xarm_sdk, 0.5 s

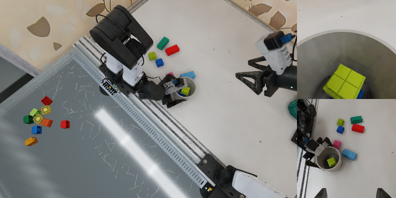R 233 -69 288, 2 75 -66, 100 -3 -1, 57. L 149 47 38, 76 -53 -39, -57 -82 -2, 88. Camera -119 -24 714, 20 21 -96, 71 -71 -1
right.set_servo_cartesian([233.5, -69.1, 288.3, -179.3, -48.6, 87.8])
right.set_gripper_position(517)
left.set_servo_cartesian([149.5, 47.4, 38.5, -177.7, -67.3, -37.1])
left.set_gripper_position(795)

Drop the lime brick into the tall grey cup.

right.set_servo_cartesian([233.6, -69.1, 288.4, -179.2, -48.6, 87.7])
right.set_gripper_position(524)
left.set_servo_cartesian([149.2, 49.8, 36.8, -177.0, -66.7, -37.7])
left.set_gripper_position(850)
